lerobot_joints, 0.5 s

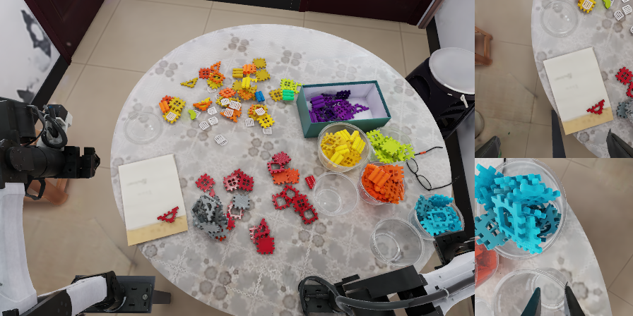R joints -73 71 53 -49 -15 4, 122 -562 145, 36 -29 -89, -91 -32 -27, 18. L joints 11 77 98 -85 7 10, 272 346 314, 45 -2 -89, -1 -100 2, 92. Camera -17 -10 927, 44 -2 -90, 1 -100 2
{"right_j1.pos": -73.2, "right_j2.pos": 71.0, "right_j3.pos": 52.9, "right_j4.pos": -49.3, "right_j5.pos": -15.0, "right_j6.pos": 3.6, "right_grip.pos": 20, "left_j1.pos": 11.5, "left_j2.pos": 77.2, "left_j3.pos": 97.7, "left_j4.pos": -84.9, "left_j5.pos": 6.9, "left_j6.pos": 10.4, "left_grip.pos": 100}

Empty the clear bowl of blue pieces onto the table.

{"right_j1.pos": -69.7, "right_j2.pos": 75.6, "right_j3.pos": 55.9, "right_j4.pos": -46.3, "right_j5.pos": -7.9, "right_j6.pos": 21.5, "right_grip.pos": 19, "left_j1.pos": 11.5, "left_j2.pos": 77.2, "left_j3.pos": 97.7, "left_j4.pos": -84.9, "left_j5.pos": 6.9, "left_j6.pos": 10.4, "left_grip.pos": 100}
